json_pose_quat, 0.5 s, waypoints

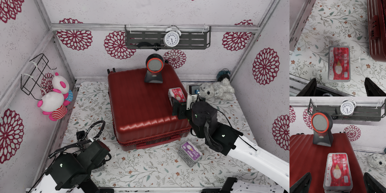R 317 -97 338, 96 18 -22, 19 -98 -1, 88. L 132 296 180, 56 18 -81, 30 -95 0, 79. Camera -121 77 879, 64 -2 -77, -1 -100 1
{"right": {"position": [0.317, -0.097, 0.338], "rotation": [0.064, -0.779, -0.069, -0.620], "gripper": 0.088}, "left": {"position": [0.132, 0.296, 0.180], "rotation": [0.048, -0.940, -0.146, -0.306], "gripper": 0.079}}

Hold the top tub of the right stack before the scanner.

{"right": {"position": [0.336, -0.092, 0.302], "rotation": [0.054, -0.790, -0.080, -0.606]}, "left": {"rotation": [0.049, -0.939, -0.146, -0.307], "gripper": 0.080}}
